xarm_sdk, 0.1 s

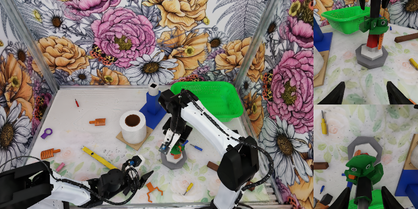R 260 -139 174, 1 1 -100, 55 84 1, 49. L 179 -12 91, 61 -73 -31, -77 -64 -1, 65. Camera -145 -50 876, 65 -1 -76, -2 -100 0
right.set_servo_cartesian([260.0, -138.7, 173.7, 179.4, 0.1, 146.9])
right.set_gripper_position(452)
left.set_servo_cartesian([178.6, -11.9, 90.6, -178.9, -72.2, -51.5])
left.set_gripper_position(597)

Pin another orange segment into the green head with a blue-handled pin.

right.set_servo_cartesian([253.2, -135.8, 176.1, 179.5, 0.1, 146.5])
right.set_gripper_position(464)
left.set_servo_cartesian([183.1, -5.9, 83.2, -172.0, -68.9, -57.7])
left.set_gripper_position(676)
